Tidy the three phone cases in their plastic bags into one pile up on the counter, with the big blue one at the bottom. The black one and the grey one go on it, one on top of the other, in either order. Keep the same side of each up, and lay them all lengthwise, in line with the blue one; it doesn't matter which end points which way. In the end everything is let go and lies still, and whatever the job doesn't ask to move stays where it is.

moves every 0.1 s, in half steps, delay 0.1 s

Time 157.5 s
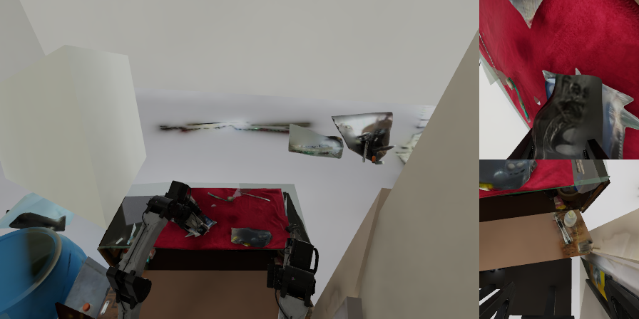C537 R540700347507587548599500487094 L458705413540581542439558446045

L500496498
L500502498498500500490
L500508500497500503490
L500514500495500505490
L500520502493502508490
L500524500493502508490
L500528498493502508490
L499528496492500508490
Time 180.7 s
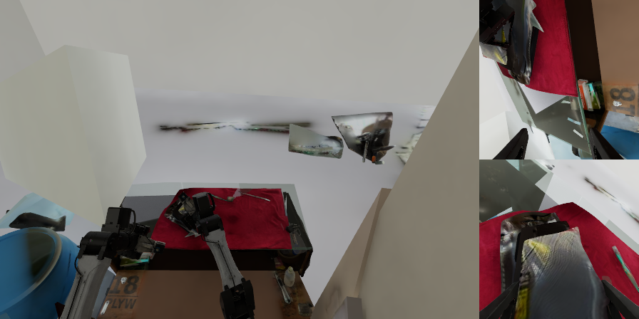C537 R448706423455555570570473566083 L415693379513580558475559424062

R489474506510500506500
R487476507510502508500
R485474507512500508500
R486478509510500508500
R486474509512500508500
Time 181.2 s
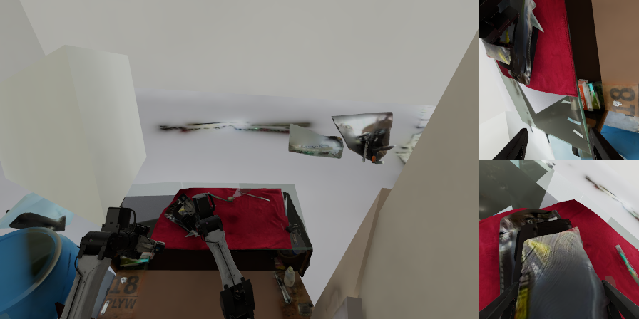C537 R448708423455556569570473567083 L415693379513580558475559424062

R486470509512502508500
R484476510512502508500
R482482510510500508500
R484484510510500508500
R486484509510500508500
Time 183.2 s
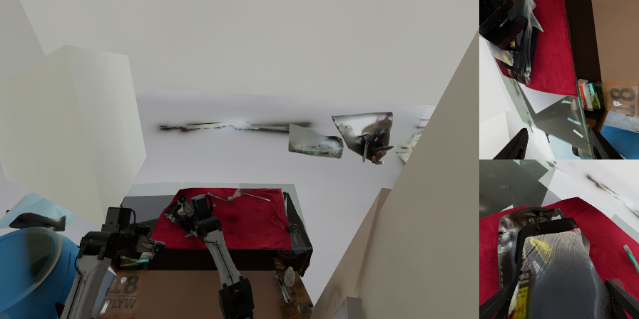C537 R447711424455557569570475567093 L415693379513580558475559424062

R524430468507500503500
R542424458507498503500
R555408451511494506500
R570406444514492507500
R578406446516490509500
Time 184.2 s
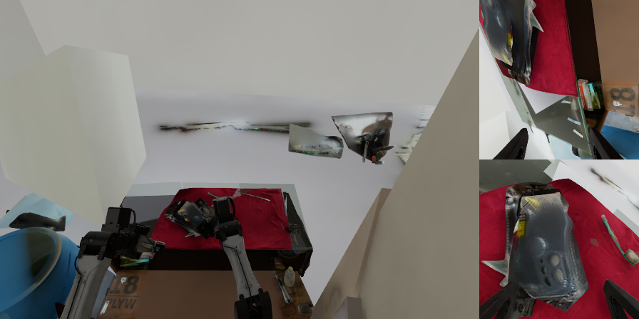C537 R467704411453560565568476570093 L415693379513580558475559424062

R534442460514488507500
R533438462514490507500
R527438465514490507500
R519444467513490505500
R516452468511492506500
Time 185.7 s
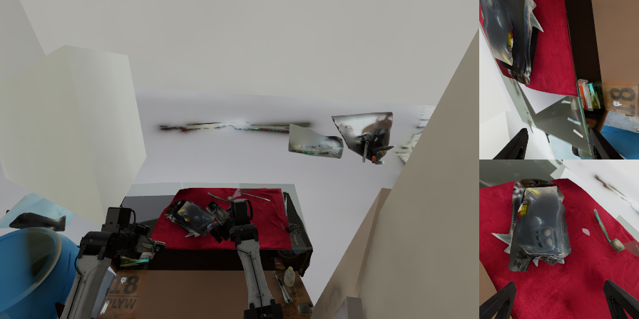C537 R478700405448558563563476574093 L415693379513580558475559424062

R500456480511496504500
R500456480511496506500
R500456480511496506500
R500456480511496506500
R500454482511498506500
R500454482511498506500
R500454482511498506500
R500454482511498504500
R500454482511498506500
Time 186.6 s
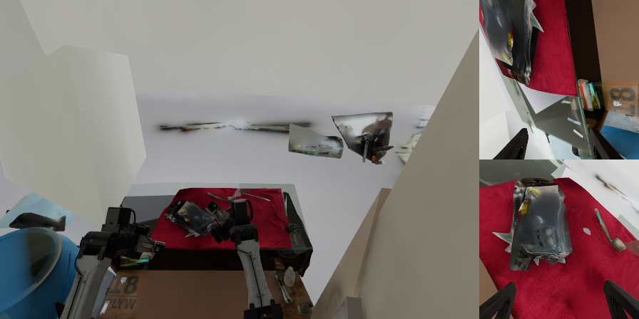C537 R478700404448558563563476574093 L415693379513580558475559424062

R500456484511498504500
R499466488509498504500
R498472490507498505500
R498474492507498505500
R498474492507498505500
R498474492507498505500
R498474492507498505500
R498474492507498505500
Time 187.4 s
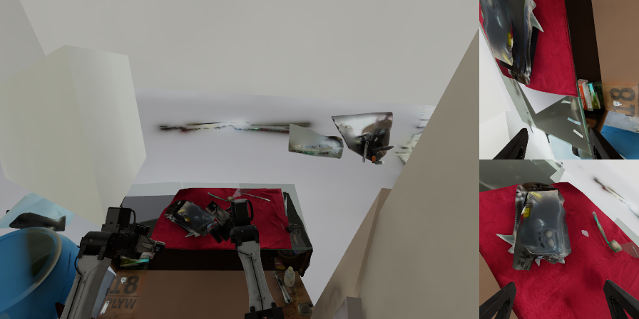C537 R478698403448557564563475574093 L415693379513580558475559424062

R500476492507498503500
R501478496507498503500
R502488498
hold
hold
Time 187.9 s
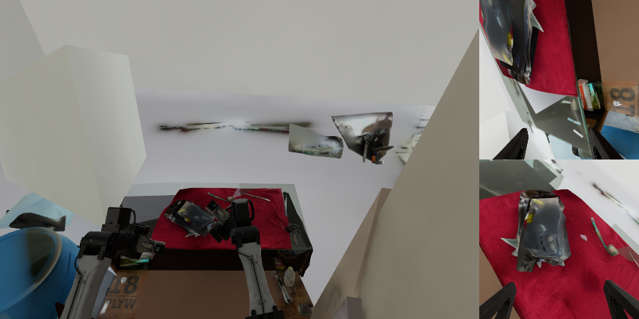C537 R478695402446554565562474574093 L415693379513580558475559424062

hold
hold
hold
hold
hold
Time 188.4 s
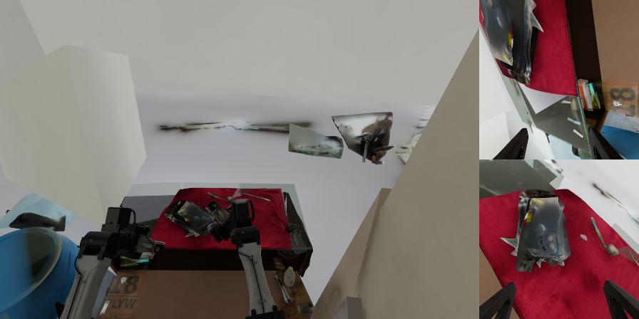C537 R478695402446554565563474574093 L415693379513580558475559424062

hold
hold
hold
hold
hold
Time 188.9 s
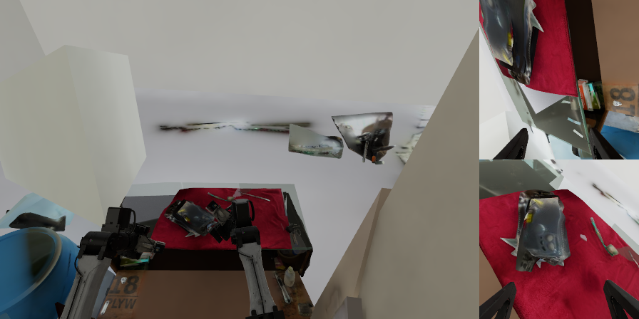C537 R478694402446554565563474574093 L415693379513580558475559424062

hold
hold
hold
hold
hold
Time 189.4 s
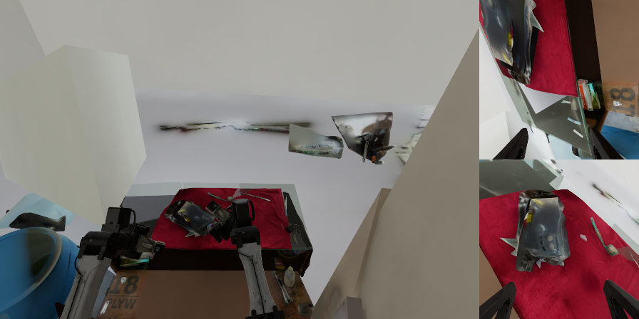C537 R478694402446554565563474574093 L415693379513580558475559424062

done
